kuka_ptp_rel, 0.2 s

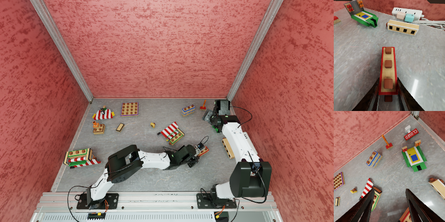R joints 0 83 70 -37 0 30, 396 -304 191, 64 0 -77, -38 -86 -32, 65. L joints -69 127 80 10 -7 -5, 233 -229 42, 41 -69 -60, -87 -50 -1, 31. Camera -122 -36 893, 63 -1 -77, -1 -100 1

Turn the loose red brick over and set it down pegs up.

R: GRIP(65.7)
L: PTP_REL {A1 0.02, A2 0.60, A3 -0.48, A4 1.14, A5 0.06, A6 -0.03}
L: GRIP(17.5)
